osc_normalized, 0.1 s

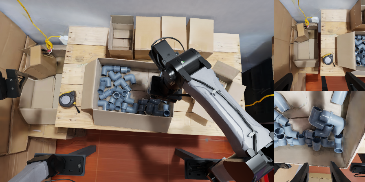R 269 -80 130, -15 16 -98, -15 -98 -14, 39. L 280 352 301, 50 0 -86, 0 -100 0, 92. Camera 154 -2 753, 21 0 -98, 3 -100 0

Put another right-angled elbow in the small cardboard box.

[-0.002, 0.012, -0.014, -0.010, 0.007, -0.010, 0.14, 0.000, 0.000, 0.000, 0.000, 0.000, 0.000, -1.00]
